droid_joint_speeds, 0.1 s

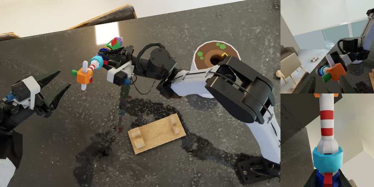R joints 39 129 74 67 -26 -50, 418 84 218, 41 89 19, 45 -38 81, 30. L joints -3 70 42 29 62 16, 319 182 319, 42 -91 1, -87 -41 -29, 41. Camera 5 8 844, 39 -2 -92, -24 -97 -8

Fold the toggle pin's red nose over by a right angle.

[0.04, 0.27, 0.41, 0.07, -0.69, 1.26, 1.00, 0.01, 0.00, 0.01, 0.03, 0.00, -0.03, 0.56]
